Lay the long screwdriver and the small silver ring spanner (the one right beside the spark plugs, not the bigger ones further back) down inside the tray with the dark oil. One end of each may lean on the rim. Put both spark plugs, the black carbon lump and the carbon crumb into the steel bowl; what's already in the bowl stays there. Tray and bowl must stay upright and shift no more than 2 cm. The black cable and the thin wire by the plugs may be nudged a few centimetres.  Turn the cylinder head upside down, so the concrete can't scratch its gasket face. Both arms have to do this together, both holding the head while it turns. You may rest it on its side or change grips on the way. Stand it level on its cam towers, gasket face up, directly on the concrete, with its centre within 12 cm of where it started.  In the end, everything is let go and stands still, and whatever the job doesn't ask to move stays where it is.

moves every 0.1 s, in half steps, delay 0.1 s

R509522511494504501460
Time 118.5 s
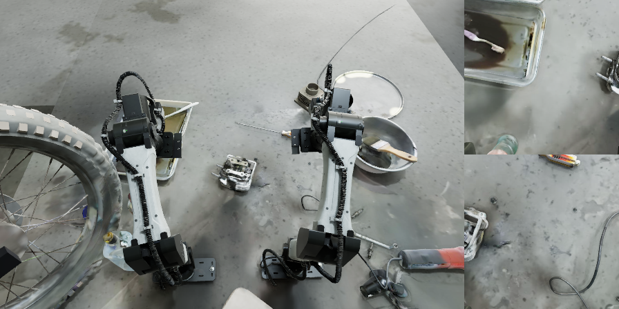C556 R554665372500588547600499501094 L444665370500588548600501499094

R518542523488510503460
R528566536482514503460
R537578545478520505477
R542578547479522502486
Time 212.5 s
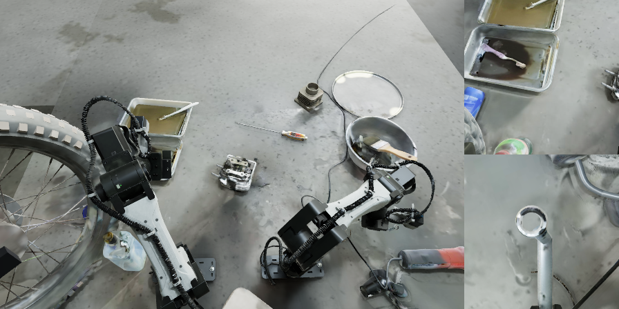C556 R603705325534594491472501404009 L440650352493571570600507503094

R431492527495438498492
R428498529495438498492
R428498531495438498492
R434496533497440497492
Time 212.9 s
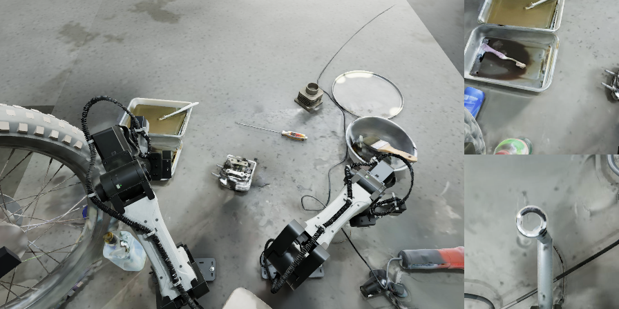C556 R590703329535594501502500400009 L440650352493571570600507503094

R434496533497442497492
R433498531497442497492
R433500531497442497492
R436502530498442496492
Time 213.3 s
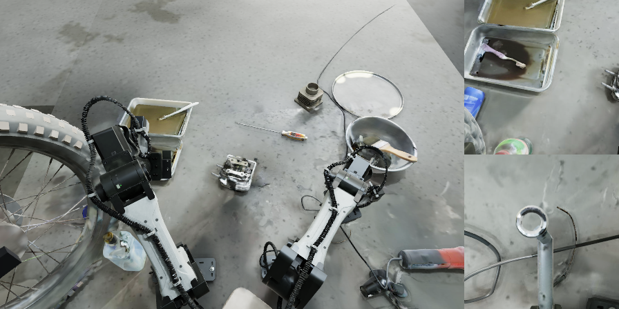C556 R579702333534594509528499404009 L440650352493571570600507503094

R440504528498444496492
R446504527500444496492
R449504528502444495492
R452502529502444495492
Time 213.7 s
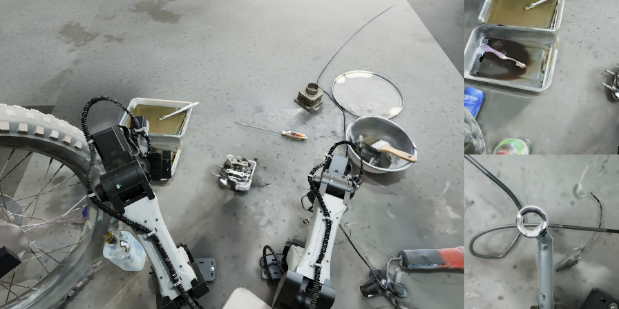C556 R567702336529594519557498418009 L440650352493571570600507503094

R453502531504444494492
R453500538506444493492
R454500544509444492492
R451498547510444493492
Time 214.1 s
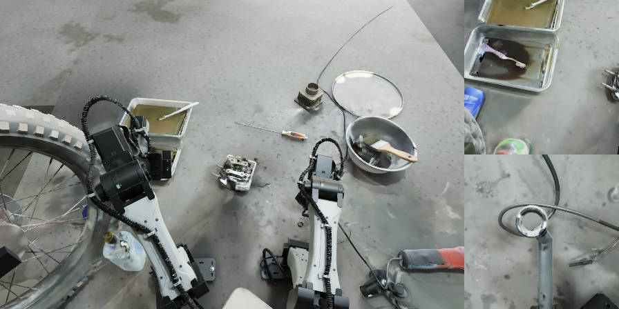C556 R558701339524593526578498437009 L440650352493571570600507503094

R450498550512444493492
R447500553511442495492
R446502556511442495492
R445502559511442495492
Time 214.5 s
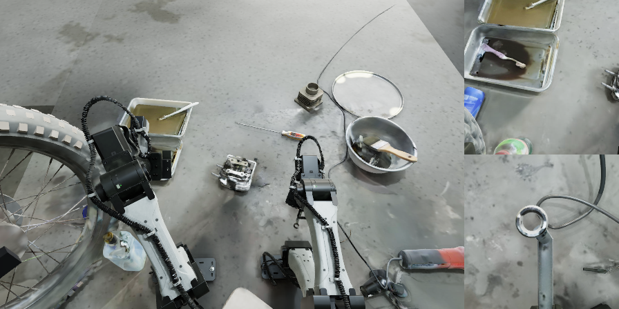C556 R550702342517593532592496461009 L440650352493571570600507503094

R441502560509442496492
R439496561514442496492
R438492564514442496492
R432488564519442498492
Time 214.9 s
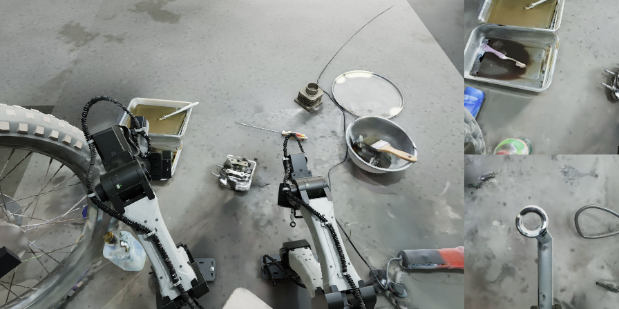C556 R542703345509594533599495488009 L440650352493571570600507503094

R426486567519442498492
R414484569522440501492
R405482573522440501492
R398478577525442502492
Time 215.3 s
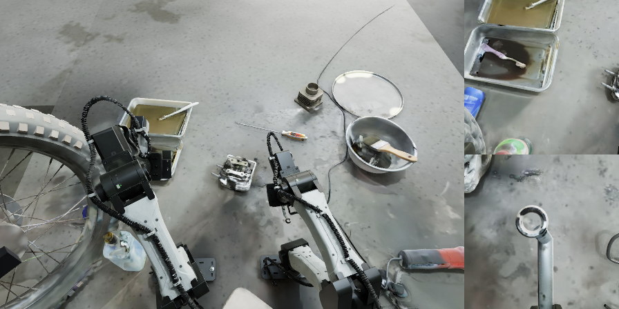C556 R531704349500594533598493517009 L440650352493571570600507503094

R395474580527442506492
R393472581529442507492
R391472580527442508492
R385472578527440508492
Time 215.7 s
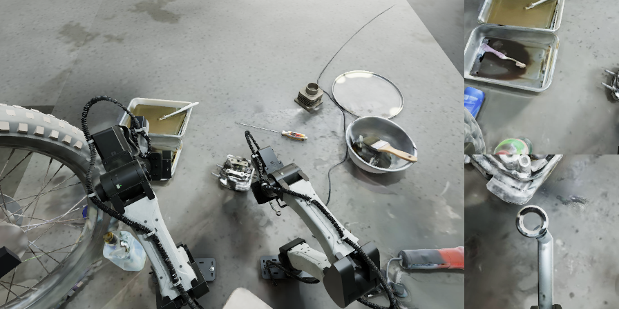C556 R520705353493594534591492540009 L440650352493571570600507503094

R383470577527440508492
R382470575528440510492
R379472574526440510492
R379472574527444512492
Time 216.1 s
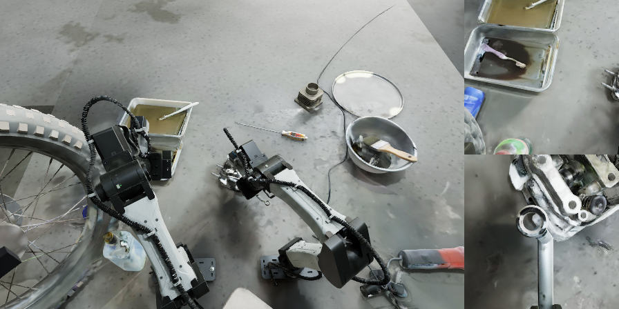C556 R505705360483593533575491565009 L440650352493571570600507503094

R377472573527446512492
R391472565527456512492
R388472563527458512492
R385474562527460512492
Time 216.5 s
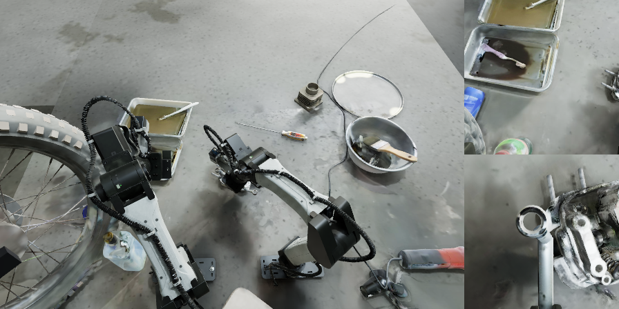C556 R493705365476592532560488579009 L440650352493571570600507503094

R378474566528458514492
R374476565526458515492
R373476563526456515492
R373476563526456515492
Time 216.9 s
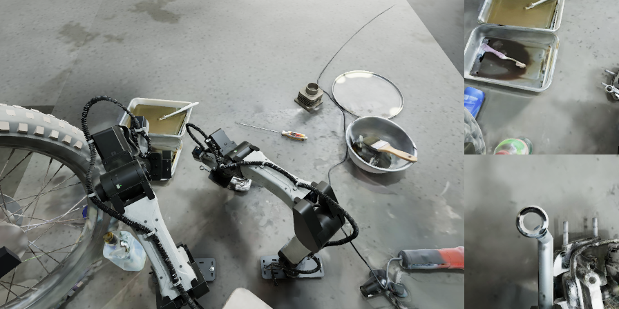C556 R481705370470591531547486587009 L440650352493571570600507503094

R372478562526456515492
R373482559526456515492
R370484558526456515492
R371488555526458515492
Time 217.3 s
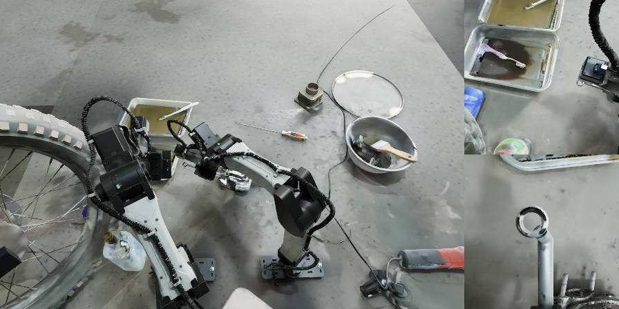C556 R466705376464589528528481594009 L440650352493571570600507503094

R371490554526460515492
R371492554526462515492
R395490545522470515492
R396494542522470515492
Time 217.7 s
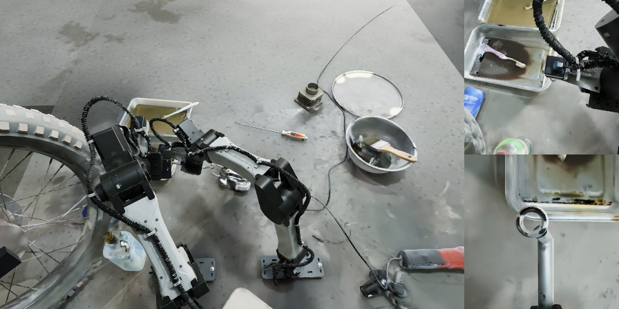C556 R452707382459587527514477596009 L440650352493571570600507503094

R394498543522468515492
R379504548522464515492
R399504535519470514492
R401510532518470512492
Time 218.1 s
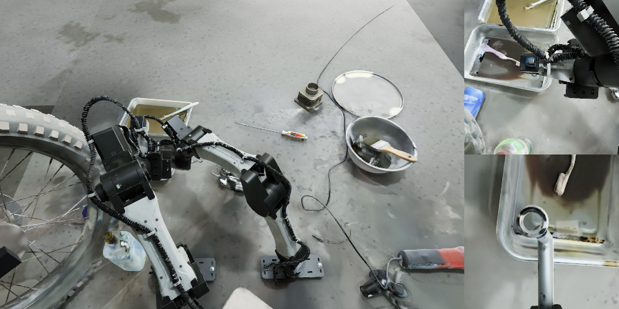C556 R441708387455585526503473596009 L440650352493571570600507503094

R400512530518468512492
R384514539518464512492
R388534533517466508492
R396548527514470507492
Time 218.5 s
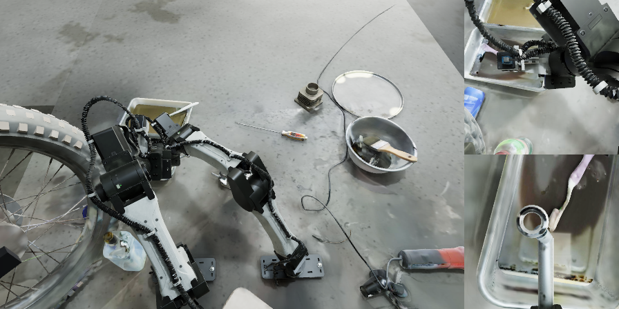C556 R430710391450583525494468594009 L440650352493571570600507503094

R405556523511474506492
R413564526510482509492
R422570531511490510492
R435564526511496510492
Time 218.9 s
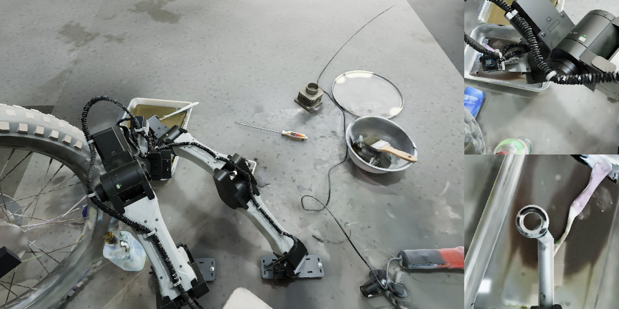C556 R419720395449583522485466593009 L440650352493571570600507503094

R445560524512496512492
R449548522513498514492
R453542522513498514492
R460546519512498512492
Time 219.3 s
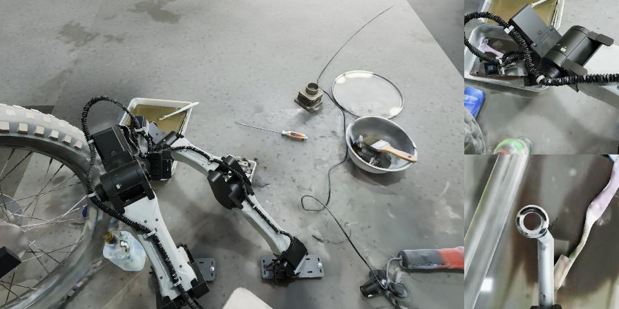C556 R416727396449583522485466593009 L440650352493571570600507503094

R465556515508498509492
R468558512508498508492
R468558512508498508492
R470564511507498506492
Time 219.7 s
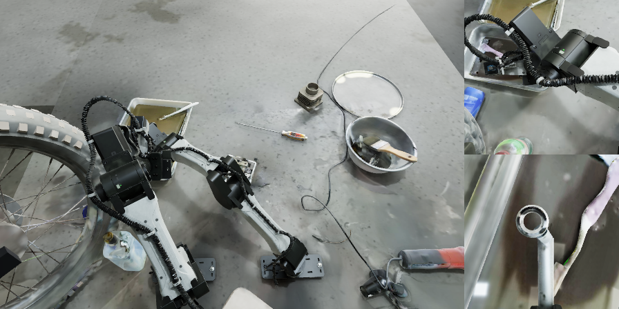C556 R415728397447582524486464592009 L440650352493571570600507503094

R471570508507498506492
R473574507504498505492
R477572503
R483562505
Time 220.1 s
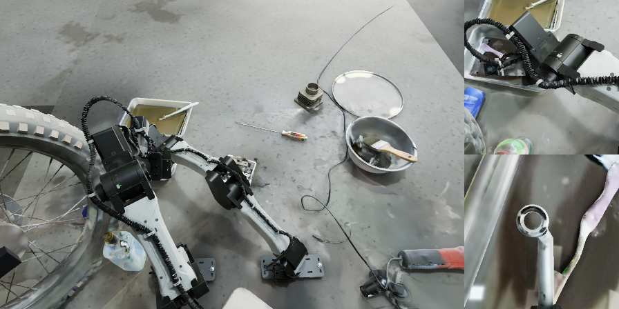C556 R414732397446581525485462592009 L440650352493571570600507503094

R485548506503500503514
R485544506503500503514
R485544506503500503512
R484540509
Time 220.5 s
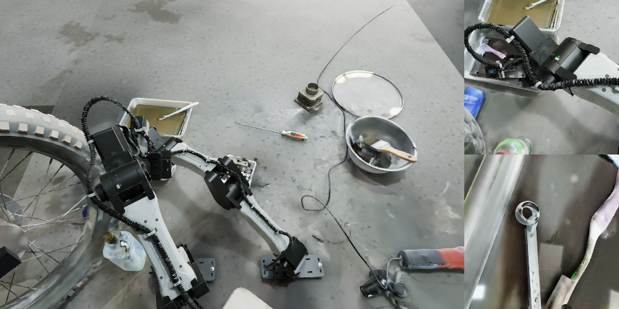C556 R414733397447581524485463592021 L440650352493571570600507503094

R484540509
R484540509
R487540510502498506500
R488538514503496507500
R487536514503496507500
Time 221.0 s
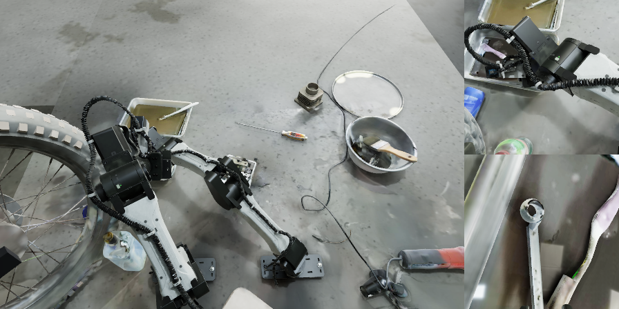C556 R414734397447582524485463592021 L440650352493571570600507503094

R483532512503496507500
R482528514506496508500
R482528514506496508500
R482528514506496508500
R482528514506496508500
R482528514506496508500
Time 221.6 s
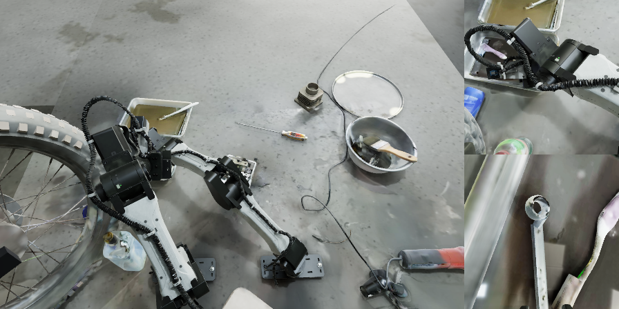C556 R414734396447582523485464592021 L440650352493571570600507503094

R483526512505496507500
R486518513505496507500
R488502512505498507500
R490496511505498507500
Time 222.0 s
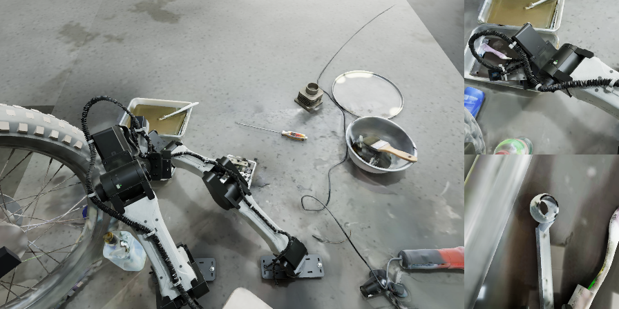C556 R413738397446581523484464592021 L440650352493571570600507503094

R491496510504498505500
R491496510504498505500
R491496510504500505500
R491496510504500505500
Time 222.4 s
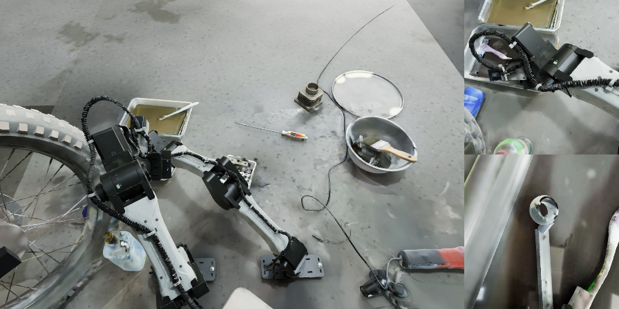C556 R413738397446581523483463592021 L440650352493571570600507503094

R491496510504500505500
R491496510504500505500
R491496510504500505500
R491496510504500505500
R493496509
R494496507
R496496506
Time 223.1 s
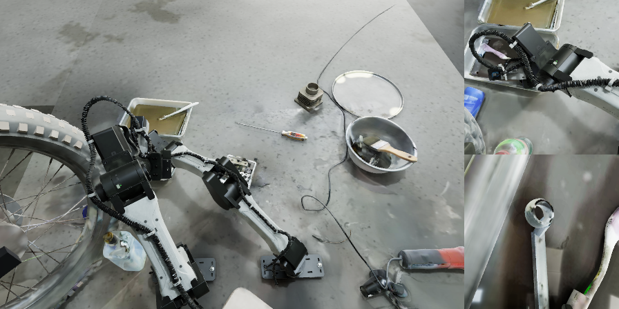C556 R412738397445580523484462591021 L440650352493571570600507503094

R497496503
R497496503
R497496503
R497496503
R497496503
R497496503
R497496503
R497496503
R497496503
R499496503
R503472501
R508448499
R518404497
R525362493
R556332498499502503532
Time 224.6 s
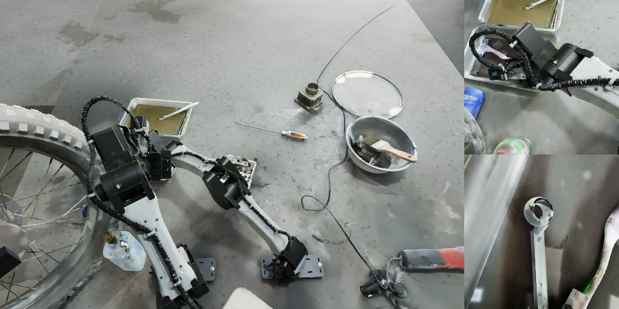C556 R413738397446581523483463592021 L440650352493571570600507503094

R545338498502502506532
R533360497506500508518
R551374493502500506500
R571410487494500501500
